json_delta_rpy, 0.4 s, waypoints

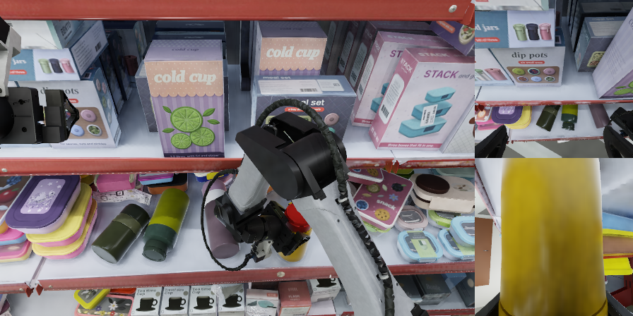R 341 -171 116, 36 -79 -50, 90 43 -2, 80. L 269 271 514, 83 -1 -55, -2 -100 0, 93. Camera -86 3 757, 73 -3 -68, -3 -100 1

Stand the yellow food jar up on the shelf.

{"right": {"position": {"x": 2.1, "y": 1.3, "z": 1.9}, "rotation": {"roll": 0.4, "pitch": -0.8, "yaw": 0.1}, "grip": 0.64}, "left": {"position": {"x": 0.0, "y": 0.0, "z": 0.1}}}
